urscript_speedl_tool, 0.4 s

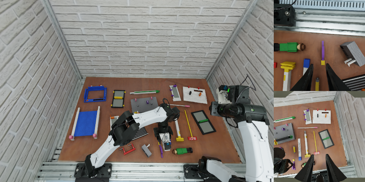R 409 608 366, 8 83 55, 99 0 -15, 29. L 164 828 266, 9 90 -43, -99 6 -9, 30. Camera 897, 1 78 62, 100 -1 0

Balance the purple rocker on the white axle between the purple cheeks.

speedl(in_tool([0.000, 0.000, 0.000, 0.00, 0.00, 0.00]), a=5) # right
rq_move(171) # right
speedl(in_tool([-0.001, -0.001, 0.001, 0.00, 0.01, 0.00]), a=5) # left
rq_move(170) # left
